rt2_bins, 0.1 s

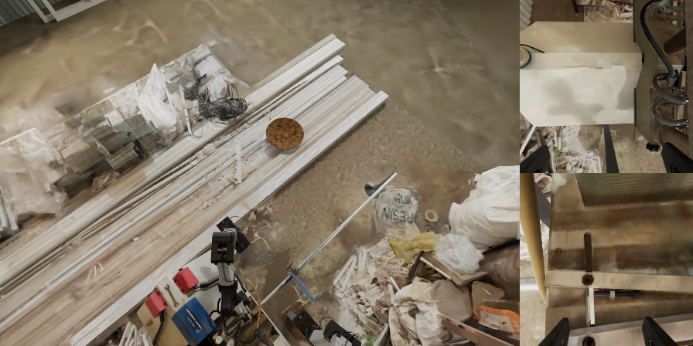R 194 17 45, 1 60 -80, 100 -6 -3, 61. L 268 350 366, 46 -2 -89, 0 -100 3, 94. Camera 77 8 1524, -27 -32 -91, -76 65 0

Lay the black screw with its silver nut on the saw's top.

0 127 127 127 127 129 128 88 128 128 128 128 128 128 0
